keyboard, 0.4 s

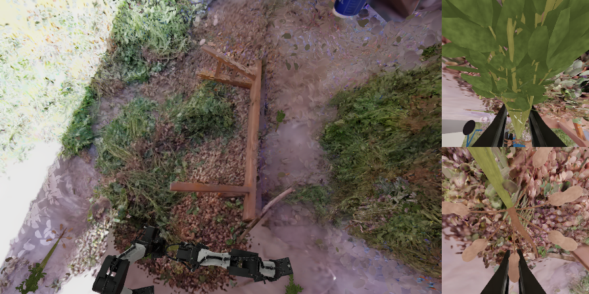R -110 1395 59, -1 99 16, 42 -14 89, 11. L -308 1443 82, 41 91 0, -3 1 100, 32. Camera 1520, 0 89 45, 100 0 0

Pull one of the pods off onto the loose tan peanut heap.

R> d11 r3 s4 x1 L> x32
